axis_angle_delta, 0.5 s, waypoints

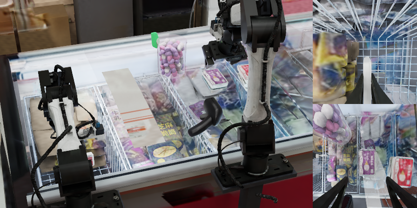R 425 -310 508, 47 1 -88, 0 -100 -1, 84. L 490 151 183, 6 -37 -93, -100 0 -7, 15. Camera -874 312 1351, 78 -25 -58, -30 -95 0

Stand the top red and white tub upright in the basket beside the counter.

right rotation: -0.43 0.01 0.90 0.1; gripper: 8.6
left position: -2.2 1.3 -2.9; rotation: 0.44 0.89 0.08 3.8; gripper: 1.2
